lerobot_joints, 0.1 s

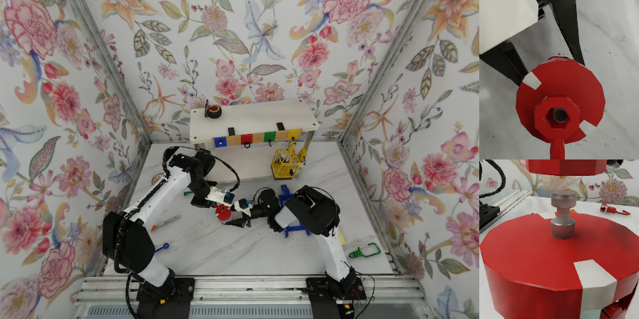R joints 40 126 47 71 -58 -10, 246 88 79, -15 99 -8, 99 15 4, 51. L joints -24 93 84 -78 18 85, 253 136 170, -7 -30 -95, -94 33 -4, 7. Camera -110 31 878, 64 1 -77, 0 -100 -1
{"right_j1.pos": 39.7, "right_j2.pos": 126.0, "right_j3.pos": 46.8, "right_j4.pos": 70.7, "right_j5.pos": -58.5, "right_j6.pos": -10.1, "right_grip.pos": 55, "left_j1.pos": -24.3, "left_j2.pos": 93.2, "left_j3.pos": 84.0, "left_j4.pos": -77.5, "left_j5.pos": 17.8, "left_j6.pos": 84.7, "left_grip.pos": 8}

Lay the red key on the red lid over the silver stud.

{"right_j1.pos": 39.7, "right_j2.pos": 126.0, "right_j3.pos": 46.8, "right_j4.pos": 70.7, "right_j5.pos": -58.5, "right_j6.pos": -10.1, "right_grip.pos": 12, "left_j1.pos": -24.2, "left_j2.pos": 92.2, "left_j3.pos": 82.3, "left_j4.pos": -76.0, "left_j5.pos": 17.2, "left_j6.pos": 84.2, "left_grip.pos": 0}
